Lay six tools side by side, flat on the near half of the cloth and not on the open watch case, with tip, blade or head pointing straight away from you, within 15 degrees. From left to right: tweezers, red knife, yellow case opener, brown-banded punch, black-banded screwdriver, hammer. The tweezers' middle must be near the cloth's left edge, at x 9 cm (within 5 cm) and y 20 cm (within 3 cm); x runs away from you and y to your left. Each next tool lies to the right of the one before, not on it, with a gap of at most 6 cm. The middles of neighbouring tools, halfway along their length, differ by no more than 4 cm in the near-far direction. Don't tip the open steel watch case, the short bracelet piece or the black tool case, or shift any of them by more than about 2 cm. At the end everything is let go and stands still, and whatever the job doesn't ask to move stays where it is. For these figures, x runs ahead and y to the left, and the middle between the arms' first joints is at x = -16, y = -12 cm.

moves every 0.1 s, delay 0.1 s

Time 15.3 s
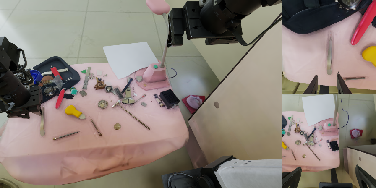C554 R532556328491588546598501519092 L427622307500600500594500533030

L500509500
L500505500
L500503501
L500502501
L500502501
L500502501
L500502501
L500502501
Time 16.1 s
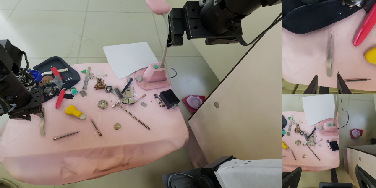C554 R532556328491588546598501519092 L427624307501600498594500534030

L500502501
hold
hold
hold
hold
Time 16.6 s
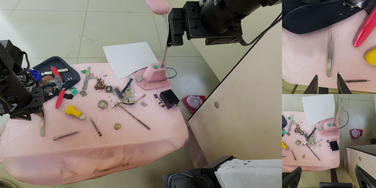C554 R532556328491588546598501519092 L427624307500600498594500535030

L501503500
L503506501
L504507500
L505508499
L503505499
L502506498
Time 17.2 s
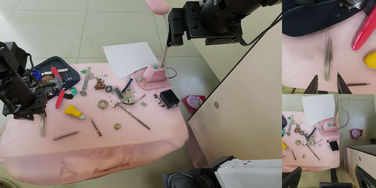C554 R532556328491588546598501519092 L428626308500600498594500534030

L501507499
L501509498
L501510498
L500510498
L500509498
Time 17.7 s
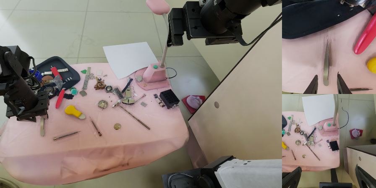C554 R532556328491588546598501519092 L428630308500600499594500535030

L500509498
L500509498
L500509498
L501509497
L500509498
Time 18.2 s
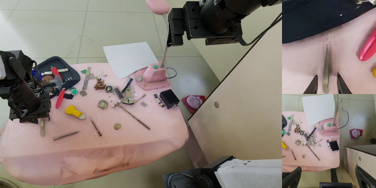C554 R532556328491588546598501519092 L428633308500600499594500535030

L500500500
hold
L500499500
hold
L500497500
L500496500
L500496501
L499495502
L499494501
L499494502
L499494502501500500470
L499494502501500500470
L499494503501500500490
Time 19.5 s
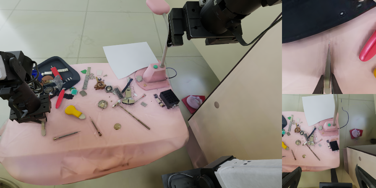C554 R532556328491588546598501519092 L428633308500600498594501535010

L499494503501500500490
L499494503502500500490
L499482503
L499471502
L487467496503503501490
L474467496507505502490
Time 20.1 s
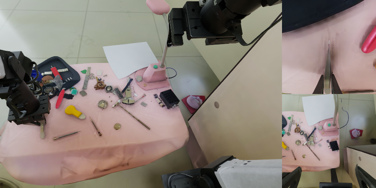C554 R532556328491588546598501519092 L429630304501600494594501534010

L464470490507508502490
L471477492505508502490
L474489490504510501490
L477499489503511501490
L476503486503509500490
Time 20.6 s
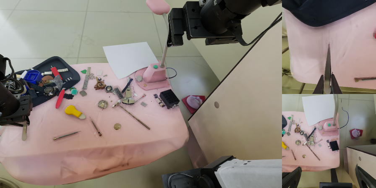C554 R532556328491588546598501519092 L418626300500600497596501529010

L481504487503509500490
L485502490502508501490
L491503495502507501490
L495504498502506500490
L497505499502504500490
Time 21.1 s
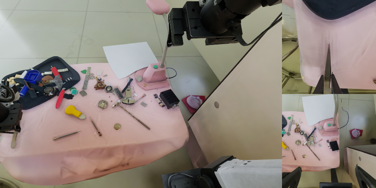C554 R532556328491588546598501519092 L413629297500600499598501521010

L498506498501503500490
L499507498
L499508498
L499508498
L499505497
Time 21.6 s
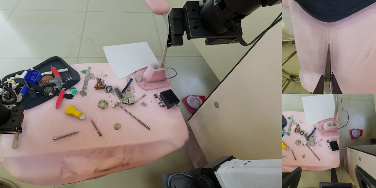C554 R532556328491588546598501519092 L413632297499600500598501520010

L499503497
L499501498
L499500498
L499500498
L499500498
L499500498
L499500498
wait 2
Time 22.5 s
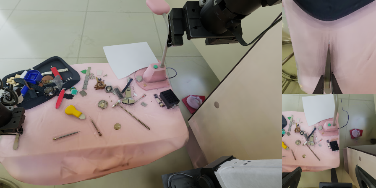C554 R532556328491588546598501519092 L413633297499600499598501518010

hold
hold
hold
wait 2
L500500500500501500523
L500500500500501500523
